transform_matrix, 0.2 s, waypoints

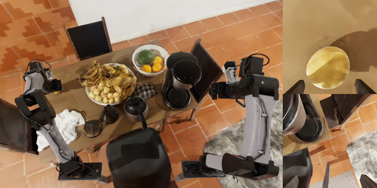R 274 -351 303, 45 2 -89, 1 -100 -2, 92. L 457 528 46, 27 7 -96, 29 -96 1, 75. Camera -103 4 934, 51 -1 -86, -2 -100 0
right matrix: 0.891 0.006 0.454 0.274 -0.003 -1.000 0.018 -0.351 0.454 -0.017 -0.891 0.303; gripper: 0.092
left matrix: 0.918 0.292 0.267 0.457 0.282 -0.956 0.073 0.528 0.277 0.008 -0.961 0.046; gripper: 0.075

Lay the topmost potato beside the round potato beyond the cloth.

right matrix: 0.891 0.006 0.455 0.274 -0.003 -1.000 0.018 -0.351 0.455 -0.017 -0.890 0.303
left matrix: 0.922 0.166 0.349 0.450 0.153 -0.986 0.063 0.492 0.355 -0.004 -0.935 0.108; gripper: 0.066
